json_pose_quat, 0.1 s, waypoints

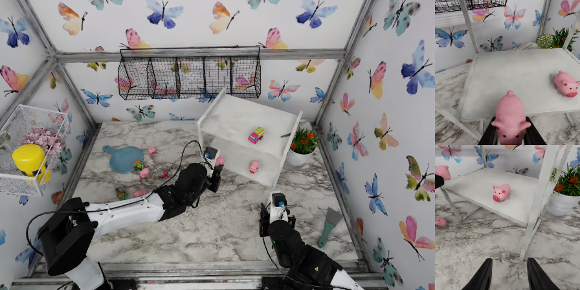R 207 -229 182, 93 8 -35, 9 -100 1, 38. L 346 -65 211, 80 -50 -33, -53 -85 -1, 24. Camera -122 -61 893, 63 -1 -77, -1 -100 0
{"right": {"position": [0.207, -0.229, 0.182], "rotation": [0.023, -0.820, -0.040, -0.570], "gripper": 0.038}, "left": {"position": [0.346, -0.065, 0.211], "rotation": [0.157, 0.783, -0.227, 0.557], "gripper": 0.024}}

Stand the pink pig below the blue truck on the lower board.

{"right": {"position": [0.208, -0.229, 0.184], "rotation": [0.030, -0.817, -0.041, -0.574], "gripper": 0.037}, "left": {"position": [0.361, -0.075, 0.206], "rotation": [0.155, 0.782, -0.225, 0.560], "gripper": 0.020}}
